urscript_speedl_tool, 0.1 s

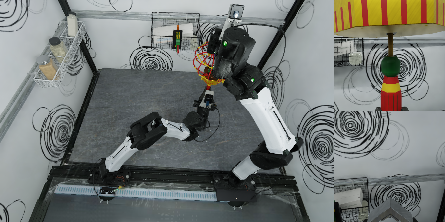R 200 331 539, 21 -4 98, 98 -1 -21, 35. L 199 642 545, 23 -37 90, 97 3 -23, 17. Camera 930, 1 84 55, 100 -1 0

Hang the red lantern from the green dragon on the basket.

speedl(in_tool([0.000, 0.000, 0.000, 0.00, 0.00, 0.00]), a=5) # right
rq_move(255) # right
speedl(in_tool([-0.002, -0.004, -0.004, 0.00, 0.00, 0.00]), a=5) # left
rq_move(255) # left
